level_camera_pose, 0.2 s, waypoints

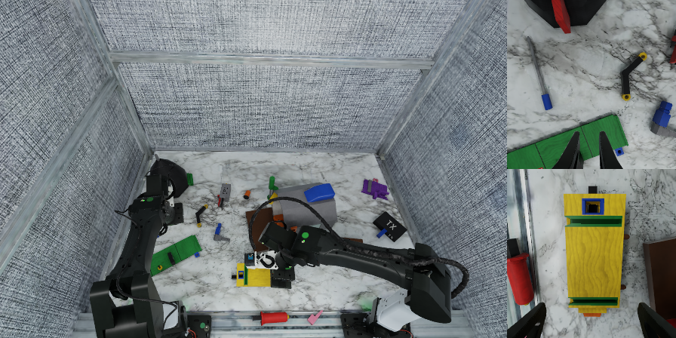R 83 800 238, -27 96 0, 0 0 100, 87. L -259 767 401, -7 92 39, 99 0 17, 19. Camera 900, 2 78 63, 100 -3 0
R521700309473596500500500600087 L435692350493592539599500517019

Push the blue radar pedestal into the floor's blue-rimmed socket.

R521700309473596500500500600088 L451700353498597523600502503029
